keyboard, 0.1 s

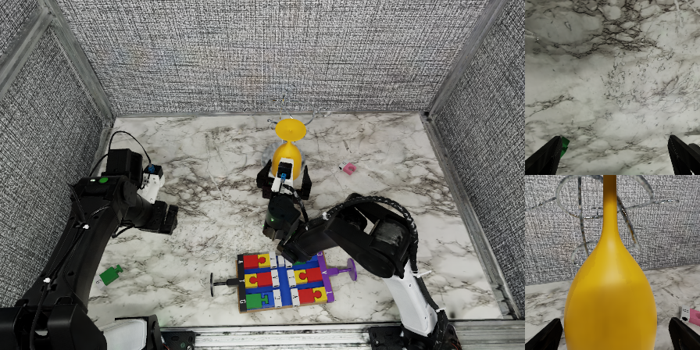R 65 703 507, 20 -5 98, 98 1 -20, 93. L -262 703 346, 5 97 25, 99 -1 -16, 93. Camera 844, 0 82 57, 100 0 0

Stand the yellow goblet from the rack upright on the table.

R> w3
